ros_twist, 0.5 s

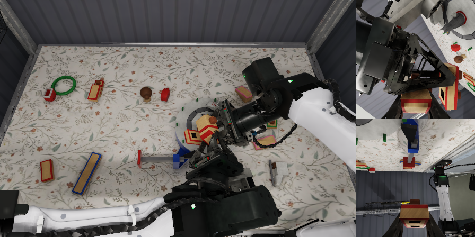R 242 -73 193, -16 82 -55, -98 -18 2, 31. L 214 -82 241, 97 -9 -22, -13 59 -80, 31. Camera 3 4 709, 49 -2 -87, -1 -100 2

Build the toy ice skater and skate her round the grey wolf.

right_twist: {linear: {x: -0.001, y: 0.000, z: 0.000}, angular: {x: 0.00, y: 0.00, z: 0.00}}
right_gripper: {position: 0.000}
left_twist: {linear: {x: -0.001, y: 0.000, z: 0.001}, angular: {x: 0.00, y: -0.01, z: 0.00}}
left_gripper: {position: 0.000}
